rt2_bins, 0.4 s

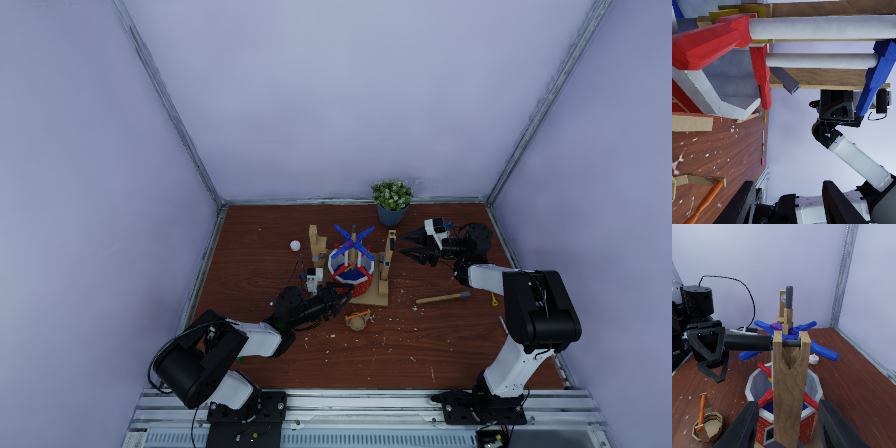R 366 -123 231, 11 99 -1, 99 -11 2, 45. L 258 35 151, 47 -88 -12, 6 -10 99, 50. Camera -104 50 895, 64 3 -77, 1 -100 -3

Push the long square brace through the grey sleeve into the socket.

0 129 124 135 127 140 120 159 128 128 128 128 128 128 117
